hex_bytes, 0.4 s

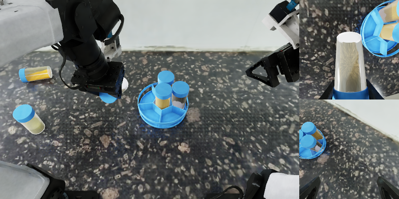R 269 351 358, -38 75 54, 83 1 56, 94. L -104 407 317, 13 98 11, 97 -10 -24, 47. Camera 547, -1 81 59, 100 1 0

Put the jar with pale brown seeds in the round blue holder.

80080080080080080000B8708E67DD7F96B74CFFBB
